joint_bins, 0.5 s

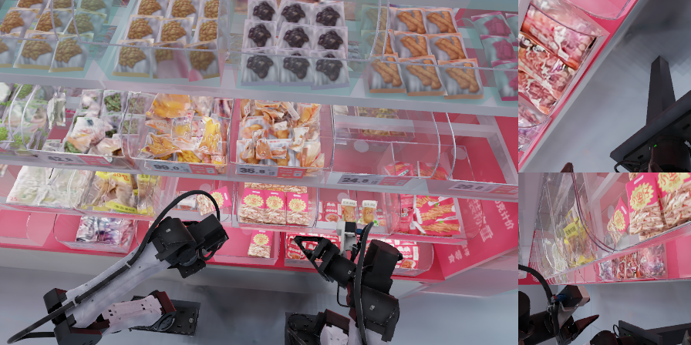R joints -17 38 58 -67 -61 32, 162 -144 393, 57 74 -35, 0 -43 -90, 91. L joints -47 66 70 -93 -14 8, 139 168 285, 20 16 -97, -78 -57 -26, 42. Camera -89 -35 1065, 57 3 -82, 9 -100 2

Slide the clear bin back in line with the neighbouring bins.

done
